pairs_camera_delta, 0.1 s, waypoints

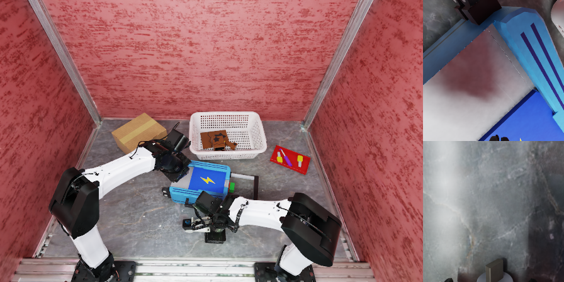R -7 348 827, -26 63 73, -3 -76 65, 47. L -105 124 884, 28 37 89, 66 -74 10, 0. Camera 882, 1 -64 -77

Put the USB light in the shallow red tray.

R: position x=+5 y=+3 z=+7 rotation rx=+0.8 ry=+1.2 rz=+0.7 grip=+1 | L: position x=+0 y=+1 z=+0 rotation rx=+0.2 ry=-0.7 rz=+0.2
